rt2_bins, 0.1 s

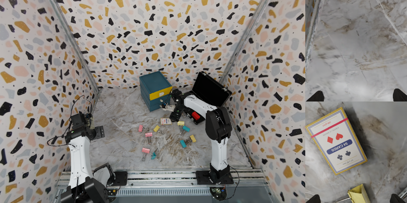R 384 -110 82, 8 13 -99, 90 -44 2, 77. L 214 397 164, 44 12 -89, 26 -96 0, 76. Camera -123 51 877, 64 0 -77, -1 -100 -1

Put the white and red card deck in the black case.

0 131 134 128 130 126 144 36 128 128 128 128 128 128 38
